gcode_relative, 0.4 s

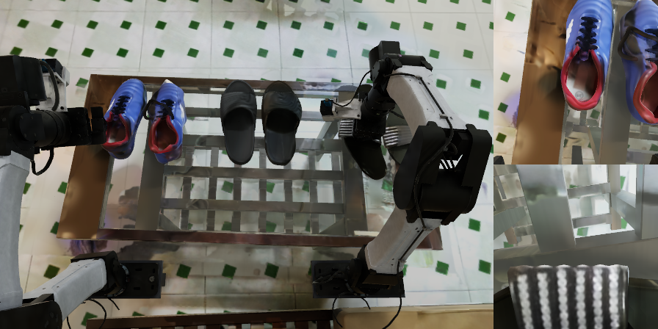R 355 -304 60, -3 0 -100, 98 -19 -3, 52. L 281 309 227, 43 4 -90, 9 -100 0, 94. Camera -7 -10 850, 32 -1 -95, 0 -100 1

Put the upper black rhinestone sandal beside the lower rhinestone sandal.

T1 G91 G1 X0.2 Y1.1 Z0.7 A0.0 B0.0 C0.2 S12.0
T2 G91 G1 X0.0 Y0.0 Z0.0 A0.0 B0.0 C0.0 S94.6
